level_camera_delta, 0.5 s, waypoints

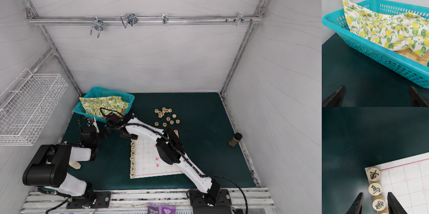R -175 816 459, 2 94 33, 99 4 -16, 35. L -391 793 496, -23 42 88, 97 -1 26, 93. Camera 872, 0 77 64, 100 0 0

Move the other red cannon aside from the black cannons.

R593457605545525486499 L500500500500500500500
